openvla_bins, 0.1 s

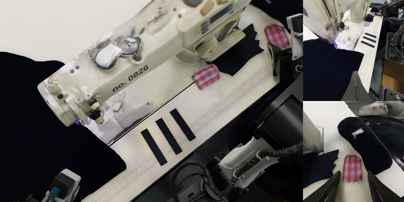R 302 -132 1055, -24 -62 75, 96 -29 6, 60. L -147 170 873, 40 -51 76, 87 48 -13, 0. Camera 1005, 0 -25 -97

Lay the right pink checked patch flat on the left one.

128 128 128 128 128 128 166 128 128 128 128 128 128 0
